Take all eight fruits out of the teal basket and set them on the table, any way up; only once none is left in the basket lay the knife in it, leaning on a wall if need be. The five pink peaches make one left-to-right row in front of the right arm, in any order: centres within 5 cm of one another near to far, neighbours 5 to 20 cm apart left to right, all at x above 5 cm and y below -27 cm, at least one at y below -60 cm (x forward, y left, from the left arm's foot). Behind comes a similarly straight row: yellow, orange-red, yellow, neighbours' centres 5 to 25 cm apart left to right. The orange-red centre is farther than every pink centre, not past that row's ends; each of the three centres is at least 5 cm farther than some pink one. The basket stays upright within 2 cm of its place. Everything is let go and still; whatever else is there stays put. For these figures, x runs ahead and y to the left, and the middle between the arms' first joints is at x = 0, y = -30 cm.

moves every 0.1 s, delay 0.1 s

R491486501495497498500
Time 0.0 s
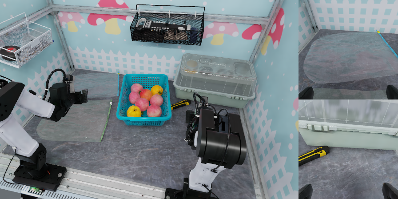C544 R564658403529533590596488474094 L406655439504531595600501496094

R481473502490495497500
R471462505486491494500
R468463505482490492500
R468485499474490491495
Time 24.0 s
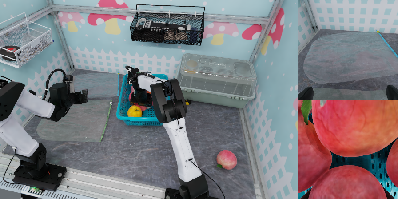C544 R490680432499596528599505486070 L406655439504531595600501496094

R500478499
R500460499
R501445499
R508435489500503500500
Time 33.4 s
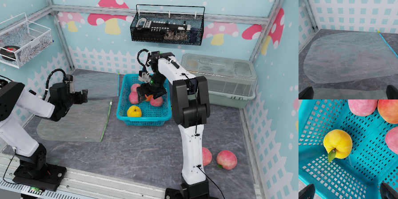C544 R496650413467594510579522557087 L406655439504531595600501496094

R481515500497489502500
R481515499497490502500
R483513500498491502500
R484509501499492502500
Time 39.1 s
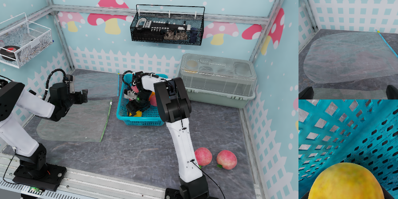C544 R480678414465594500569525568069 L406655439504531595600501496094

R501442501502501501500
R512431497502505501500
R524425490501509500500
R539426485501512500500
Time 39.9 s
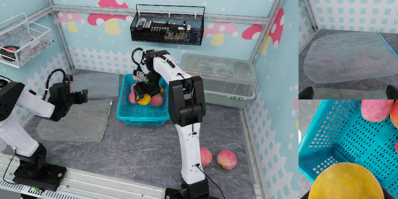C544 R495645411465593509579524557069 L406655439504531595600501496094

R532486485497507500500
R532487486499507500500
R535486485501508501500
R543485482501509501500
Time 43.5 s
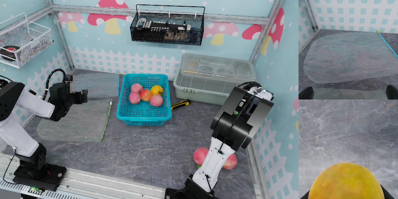C544 R585665381479594526596524488069 L406655439504531595600501496094

R512528500503505501500
R511520502504504500500
R509515503504504500500
R506512503503503500500
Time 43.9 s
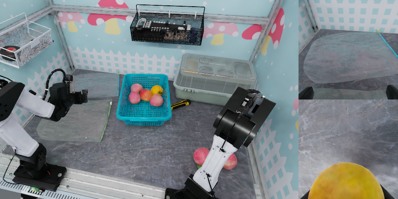C544 R588673381481594527596524486069 L406655439504531595600501496094

R503512502502502501500
R502512501502502501500
R502512500
R501511500
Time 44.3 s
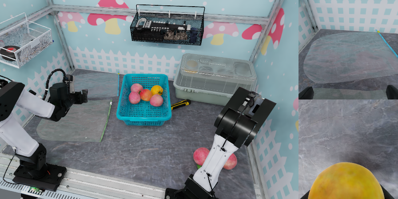C544 R588676381481594528596523485069 L406655439504531595600501496094

R502511500
R502509500
R501506499501502502517
R501503499501502502517
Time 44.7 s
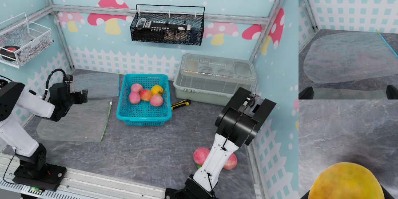C544 R589679382482594528596523485075 L406655439504531595600501496094

R500502498501501502511
R500502498
R500502498
R500502498
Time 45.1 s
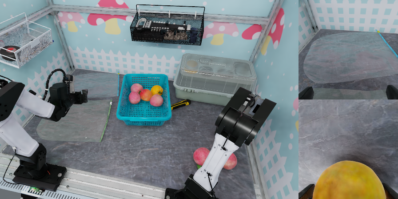C544 R589679381482594529596523484085 L406655439504531595600501496094

R499502499
hold
hold
hold
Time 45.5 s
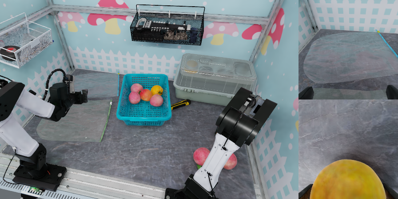C544 R589679381480594529595525484085 L406655439504531595600501496094

hold
hold
R503478495
R505457491
R492442501502494497500
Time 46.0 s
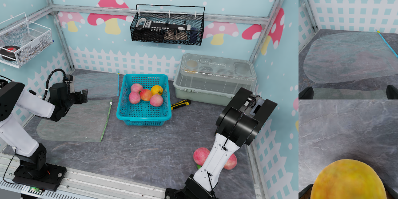C544 R589678380479594528595527482085 L406655439504531595600501496094

R478432514505487494500
R464443521506483493500
R457459523504481494500
R459472521503483494500
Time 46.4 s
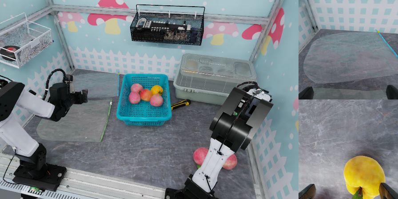C544 R582662386481593531598522497085 L406655439504531595600501496094

R473479515503488495500
R476477517505488493508
R476475521506487492508
R471472526507485490505
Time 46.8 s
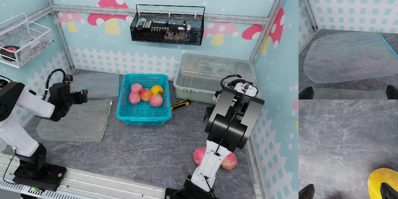C544 R570659391477593529597520512092 L406655439504531595600501496094

R478476521506488491500
R478477520506488491500
R477477521507488490500
R474476525508486490500
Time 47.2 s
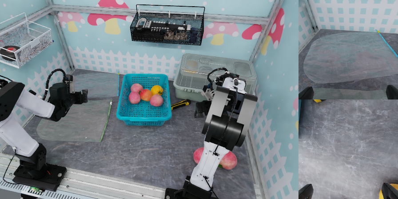C544 R562657396477593529596517523092 L406655439504531595600501496094

R467476529509483489500
R469477531510483489500
R472479531509484489500
R471482531509484490500
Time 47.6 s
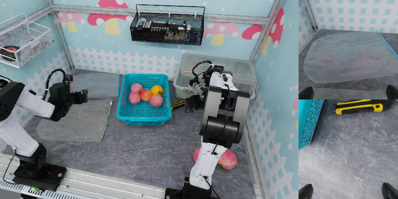C544 R550652403477593530591509541092 L406655439504531595600501496094

R470485531508484490500
R470487530507484490500
R469487531508484490500
R469486531508484490500
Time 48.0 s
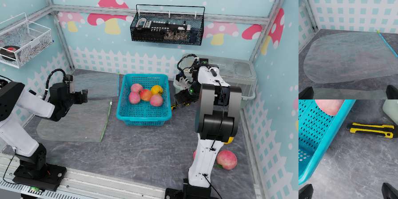C544 R539650412477592531583502556092 L406655439504531595600501496094

R470486530508484491500
R469486531508484491500
R468488530508483491500
R467489527507484490500
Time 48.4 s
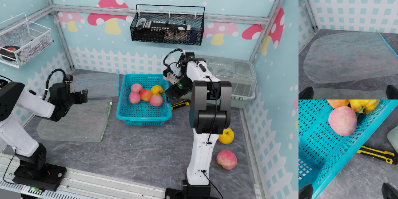C544 R528648421477592533572493569092 L406655439504531595600501496094

R466492527507483490500
R466493527507484490500
R466495528507484491500
R467499529506484491500
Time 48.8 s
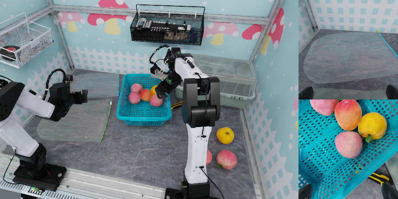C544 R516648429477591534559485579092 L406655439504531595600501496094

R467503529506484491500
R469505527506484491500
R477503519505488492500
R483505515505490493500
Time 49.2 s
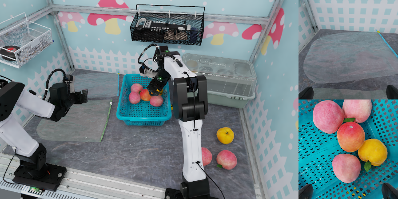C544 R506652438476591534545479587092 L406655439504531595600501496094

R488505513505491494500
R490506513505492494500
R489505515505493495500
R489503514506494496500
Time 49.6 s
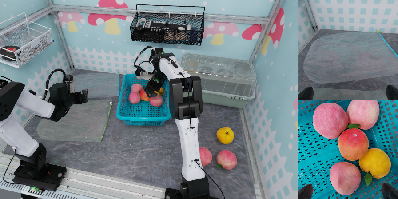C544 R503657440477592532538478590092 L406655439504531595600501496094

R490499513506494496500
R491497512506495497500
R491497513506495497500
R491499512506495497500
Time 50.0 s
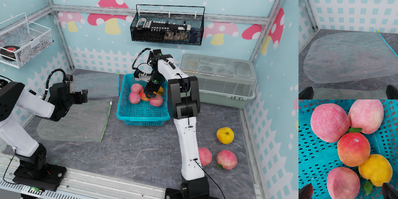C544 R502659442477592532534477591092 L406655439504531595600501496094

R491499512506496497500
R492497510506497497500
R493494509505497497500
R494492508505498498500
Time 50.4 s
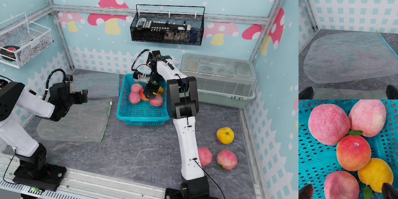C544 R501660443477592533531475592092 L406655439504531595600501496094

R495493508505498498500
R495494506504499498500
R495494506504499498500
R496494505504499498500
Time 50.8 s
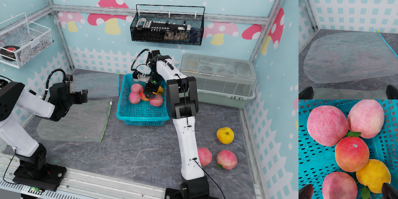C544 R500660443477591534531474592092 L406655439504531595600501496094

R497495504503499499500
R500497503
R501498502
R501498502
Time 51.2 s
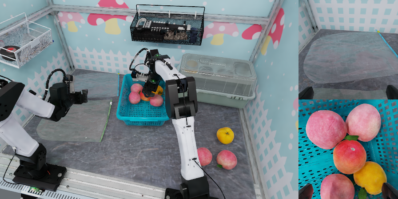C544 R499659444478591536529471591092 L406655439504531595600501496094

hold
hold
hold
R501502499
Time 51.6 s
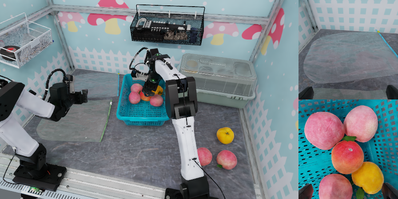C544 R499658445478590537529470591092 L406655439504531595600501496094

R501502499
R497515505500500500495
R493528511500499500495
R493531512
R492532512
R491523512
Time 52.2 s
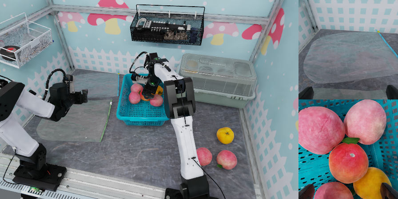C544 R499668447478592534529473592089 L406655439504531595600501496094

R490515513503499501500
R489511512504499501500
R491508509503499501500
R492507507
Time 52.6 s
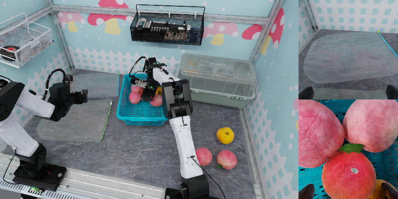C544 R497674450478591535528472592089 L406655439504531595600501496094

R493506506
R493506506
R493506505
R493506505
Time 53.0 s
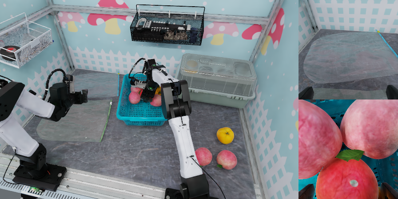C544 R496677452477591536528471591089 L406655439504531595600501496094

R494507504
R495505502
R496503501
R497502500500500500495
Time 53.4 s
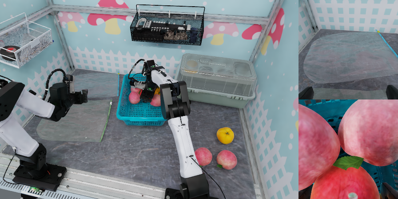C544 R495678453477590536528470591089 L406655439504531595600501496094

R497502500500500500495
R497502500500500500494
R497501500500500500494
R497501500500500500494
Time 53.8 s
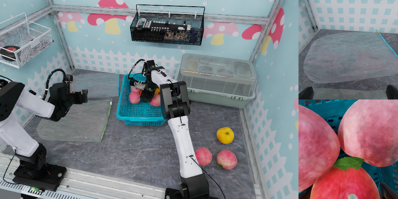C544 R495678453477590536528470591079 L406655439504531595600501496094

R498500500500500500494
R499499500500500500494
R499499500500500500494
R500499500500500500494
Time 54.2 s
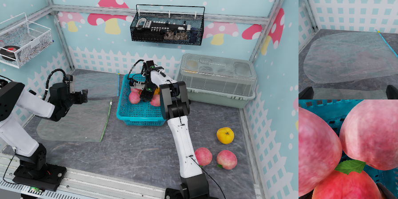C544 R494678453477590536528470591072 L406655439504531595600501496094

R500500499500500500494
R500500499500500500494
R500501499500500500494
R500501499500500500495
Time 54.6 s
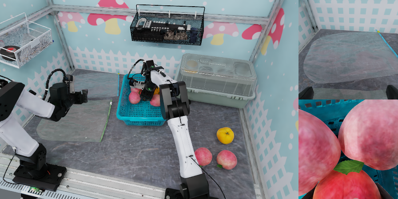C544 R494678453477590537528470591067 L406655439504531595600501496094

R500501499500500500495
R500501499500500500507
hold
hold
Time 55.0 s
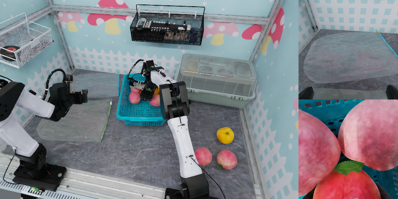C544 R494679453477590537528470591066 L406655439504531595600501496094

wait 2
R501498499
R500498499
R500487499
R500476499
R501456498501502501500
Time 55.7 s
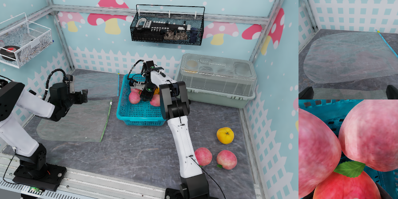C544 R494678453477591536527471592066 L406655439504531595600501496094

R502438499504503502500
R511428491503507501500
R520416483503511501500
R518428487503509501500
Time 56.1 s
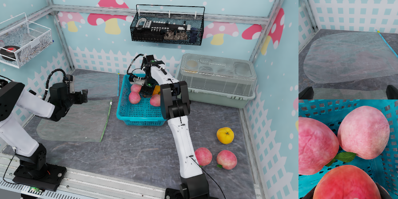C544 R496666450479591536531471591066 L406655439504531595600501496094

R528434480502512501500
R536444472500514500500
R545460465498515500500
R548464467500515500500
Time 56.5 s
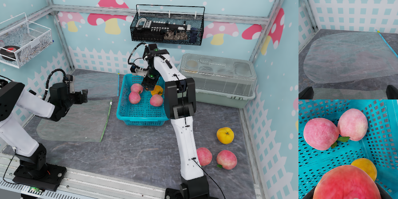C544 R502650442483591537539472588066 L406655439504531595600501496094

R545469472502514501500
R532476485504511501500
R529481486505510501500
R531485484505510501500
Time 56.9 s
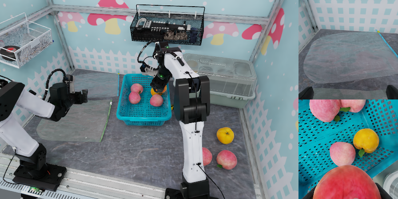C544 R514645431488592536549474583066 L406655439504531595600501496094

R537486478505512501500
R532481487506510501500
R532481488508511501500
R531486486507511501500
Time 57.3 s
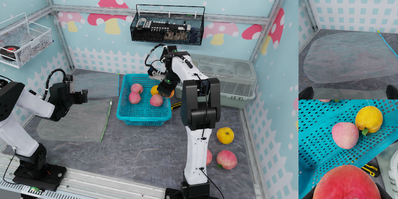C544 R523644424491592538555473579066 L406655439504531595600501496094

R536493478505512501500
R531490486506510501500
R531489487507510500500
R531491486507510500500
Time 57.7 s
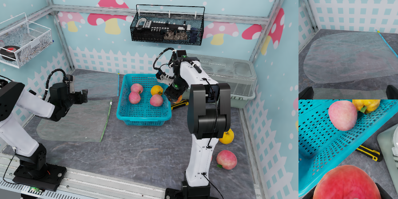C544 R532645416495592538563473573066 L406655439504531595600501496094

R536494479505511500500
R530492486505510500500
R530493486506510500500
R530496484506510500500
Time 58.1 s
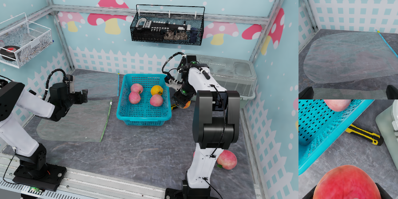C544 R540646408498592539569473567066 L406655439504531595600501496094

R536500478505511500500
R530496485505509500500
R528498487506509500500
R528503486506508500500
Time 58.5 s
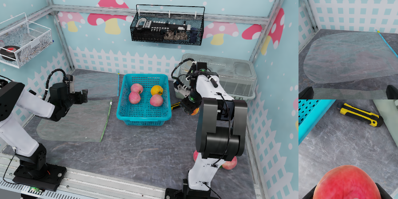C544 R549649400503592539575472560066 L406655439504531595600501496094

R532509480505509500500
R526504487505507500500
R523507491506506499500
R521512493506506499500
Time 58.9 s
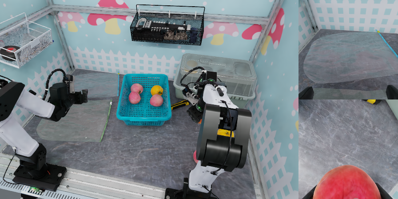C544 R558654393507592538581473552066 L406655439504531595600501496094

R525520488505507499500
R521513493506506499500
R518515499507505499500
R514516503508505499500
